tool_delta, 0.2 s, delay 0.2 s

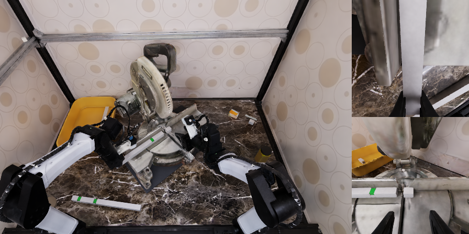R 20 715 513, -63 32 71, 75 3 66, 48. L -254 770 390, 9 99 8, 66 0 -75, 20. Camera 882, -1 77 64, 100 1 0

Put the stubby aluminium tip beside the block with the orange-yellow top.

R481493507499501498499 L492500499500502502480
